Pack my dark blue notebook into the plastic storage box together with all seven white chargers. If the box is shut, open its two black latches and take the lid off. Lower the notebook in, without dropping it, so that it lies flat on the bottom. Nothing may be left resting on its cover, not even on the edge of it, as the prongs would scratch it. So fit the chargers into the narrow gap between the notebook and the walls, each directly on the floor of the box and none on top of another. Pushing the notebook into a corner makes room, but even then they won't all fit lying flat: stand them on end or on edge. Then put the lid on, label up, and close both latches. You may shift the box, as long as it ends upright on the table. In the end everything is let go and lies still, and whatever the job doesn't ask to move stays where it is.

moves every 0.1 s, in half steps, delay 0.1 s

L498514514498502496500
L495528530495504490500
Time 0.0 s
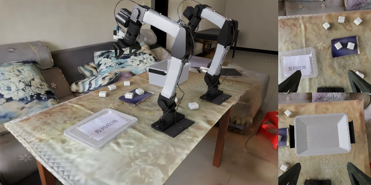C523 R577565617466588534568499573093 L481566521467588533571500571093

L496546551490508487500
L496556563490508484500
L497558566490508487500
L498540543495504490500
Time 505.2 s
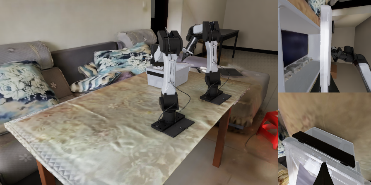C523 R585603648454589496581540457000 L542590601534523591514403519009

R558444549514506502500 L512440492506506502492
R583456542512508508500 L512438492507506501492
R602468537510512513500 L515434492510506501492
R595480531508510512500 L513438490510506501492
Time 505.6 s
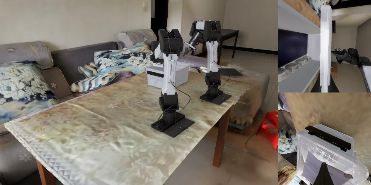C523 R592594649447585498575546454000 L542588602534525591514403522009

R586488526512510513500 L514430493512504502492
R580496521512508513500 L515422495513504500492
R562502516509506508500 L514426493513504500492
R562512511508506506500 L507432501513506500493
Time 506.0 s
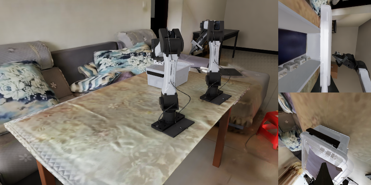C523 R601591650438578503567555450000 L543585602534527590514404523008

R560518509509506505500 L499436507513506500493
R550518509509504502500 L499438507513508500493
R545512512510504498500 L497440510514508502493
R538508514511502493500 L494442513514510502493
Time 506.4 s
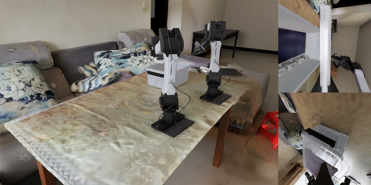C523 R604593649433574503562558448000 L544583603535528589514404525008

R538508514509502492500 L488442514514508502493
R537508516509502489500 L489444509516506500493
R538508514509502489500 L491444508517506501493
R538508514509504489500 L489444509516506503493
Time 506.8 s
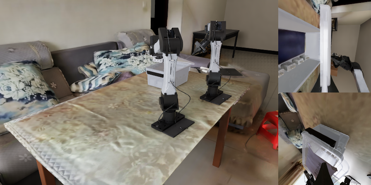C523 R604593649432573503562559448000 L542583605537529588515404525008

R538508514509504489500 L491444508516506503493
R537508516509504489500 L493444505517504501493
R538506517509504489500 L494444500517504501493
R538506517509504489500 L494446500516504500493
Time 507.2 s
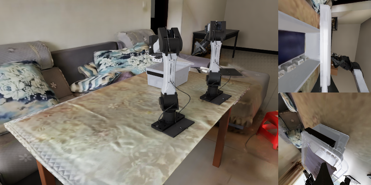C523 R604593648432573503561559448000 L542582606538529588515404525008

R538506520510504488500 L496452499514504502493
R539506522510504488500 L496456499513502500493
R540504524510504488500 L497460497513502500493
R540504524510504488500 L497460497513502500493
R540504524510504488500 L497460497513502500493
R540504524510504488500 L497460497513502500493
R540504524510504488500 L497460497513502500493
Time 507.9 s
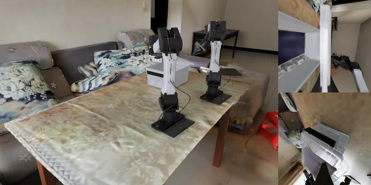C523 R604593649432573503561560448000 L542582606538529588515404525008

R534504521510502488500 L497460497513502500493
R522508514506500490500 L497460497513502500493
R513510506501498493500 L497460497513502500493
R510508506 L498466496510502501493
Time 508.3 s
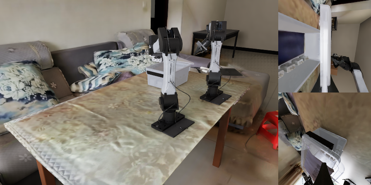C523 R608593651434575507562560450000 L541581606538527588515404523008

R509508505 L501470496507502501493
R509510505 L503470497507502501493
R509512502 L501470496507502501493
R509512502 L501470496507502501493
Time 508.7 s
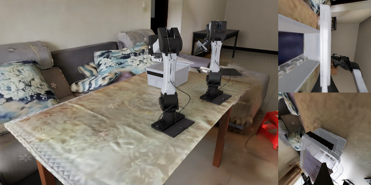C523 R608592651435575508563560451000 L541581606539527588515404523008

R509512502 L501470496507502501493
R509512502 L500470497507502501493
R509512502 L500470497507502501493
R506510502 L501470498507500501493
R504506501 L501472498507500501493
L501472498507500501493
